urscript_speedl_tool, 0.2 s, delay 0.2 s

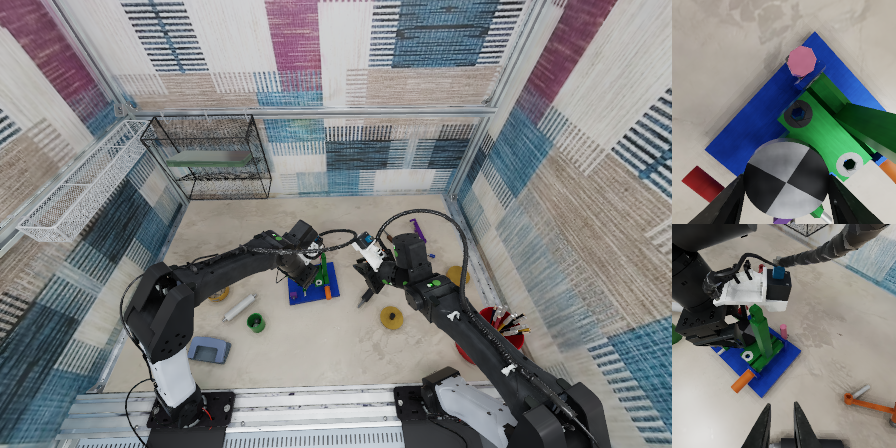R 55 610 345, -65 55 52, 63 1 77, 15. L -106 723 371, 15 97 20, 82 -1 -57, 59. Camera 794, -1 78 62, 100 1 0

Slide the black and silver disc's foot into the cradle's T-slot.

speedl(in_tool([0.000, 0.000, 0.000, 0.00, 0.00, 0.00]), a=5) # right
rq_move(210) # right
speedl(in_tool([0.003, 0.004, 0.000, 0.00, 0.00, 0.00]), a=5) # left
rq_move(55) # left
